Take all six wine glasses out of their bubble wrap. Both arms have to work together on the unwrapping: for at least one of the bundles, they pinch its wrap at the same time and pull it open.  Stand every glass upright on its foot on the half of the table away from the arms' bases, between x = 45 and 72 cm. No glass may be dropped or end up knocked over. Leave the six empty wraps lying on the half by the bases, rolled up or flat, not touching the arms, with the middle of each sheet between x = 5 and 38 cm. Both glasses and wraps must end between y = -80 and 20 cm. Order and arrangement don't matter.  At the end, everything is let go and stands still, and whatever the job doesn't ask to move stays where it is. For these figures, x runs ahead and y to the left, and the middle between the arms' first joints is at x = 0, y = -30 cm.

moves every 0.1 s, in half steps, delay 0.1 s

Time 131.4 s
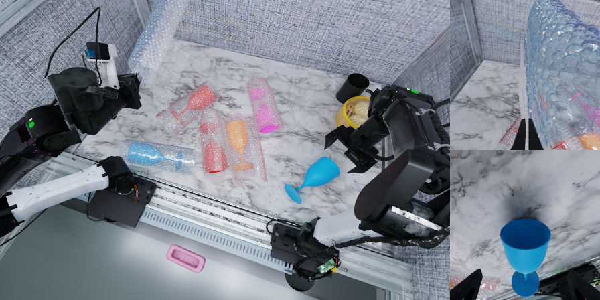C563 R589648317492599493554499416092 L444600357529526592595485474001

R479496480496500508500 L445504505501506489500
R479496481496500506500 L472496497503514491500
R481496481496500506500 L487502492505520490500
R482498483496500506500 L489510493505522490500
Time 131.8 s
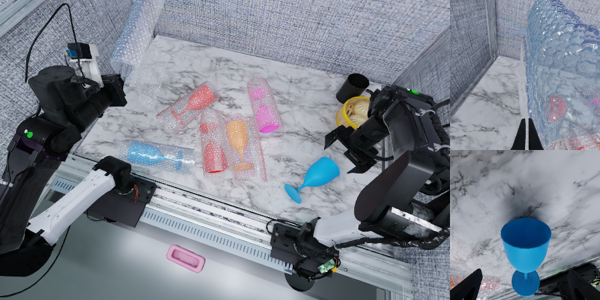C563 R588648317491599494555500416092 L431604360520529594597482485001

R483498480496502506500 L466516498506512487500
R483498480496502506500 L490500495510518491500
R484498482496502506500 L504504492512524492500
R484496482496500506500 L503508491515524493500
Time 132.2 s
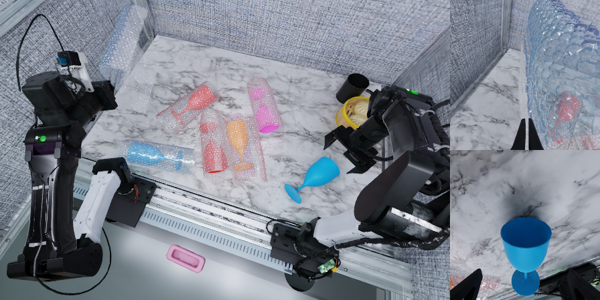C563 R588648316491599494555500416092 L421611361515533593597477493001

R484496484496500506500 L479522494515514493500
R484496484496500506500 L494504496518516496500
R484496484496500506500 L507504496521520500500
R484496484496500506500 L508510498522520503500
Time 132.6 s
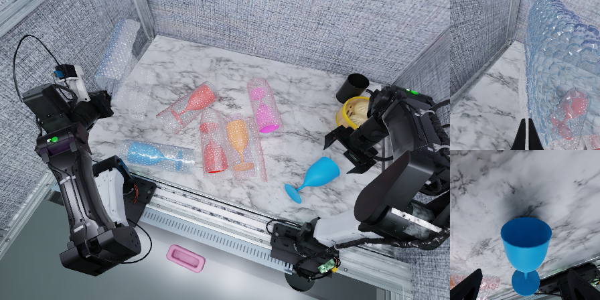C563 R588648316491599494555500416092 L414621361514536592596471497001

R484496482496500506500 L491528497518514505500
R486496483 L497512499517514507500
R489498487 L509512501516520510500
R493500490 L514522506514522510500
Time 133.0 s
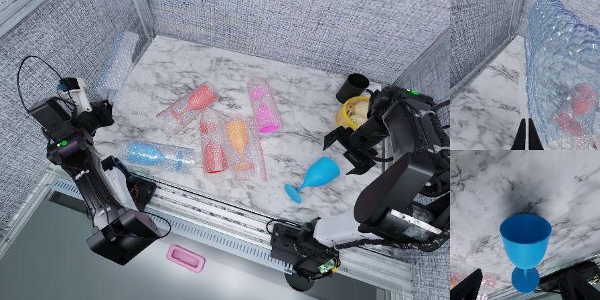C563 R587648315490599493555500416092 L410630360514536592595469498001

R493500492 L510546505509520510500
R493500492 L506530506509516508500
R493500492 L496524508506516517500
R493500492 L485524511504516524500
